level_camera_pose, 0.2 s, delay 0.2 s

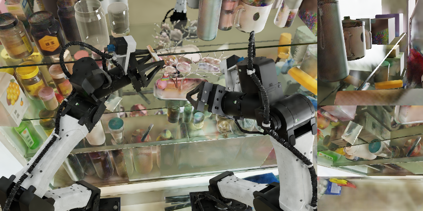R 115 536 443, -54 59 60, 81 56 17, 94. L -9 474 538, 88 -22 41, 43 5 -90, 43. Camera 1058, 0 78 62, 100 1 0
R529634361446559560581556517094 L498619384588478541543505410043

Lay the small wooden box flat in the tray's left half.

R522620359432545558567571522094 L495616373580452535543506410033
